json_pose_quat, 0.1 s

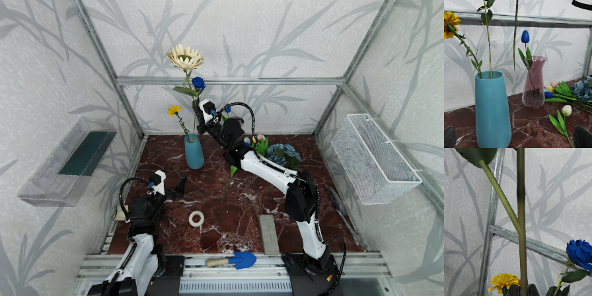R 463 148 440, 70 64 31, 63 -76 15, 4. L 290 243 240, 88 -46 11, -46 -89 0, 95. Camera -104 56 882, 64 -1 -77, -1 -100 0
{"right": {"position": [0.463, 0.148, 0.440], "rotation": [0.231, -0.529, -0.256, -0.775], "gripper": 0.004}, "left": {"position": [0.290, 0.243, 0.240], "rotation": [0.176, 0.650, -0.158, 0.722], "gripper": 0.095}}

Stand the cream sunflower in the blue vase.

{"right": {"position": [0.451, 0.164, 0.463], "rotation": [0.239, -0.490, -0.247, -0.801], "gripper": 0.000}, "left": {"rotation": [0.177, 0.650, -0.157, 0.722]}}
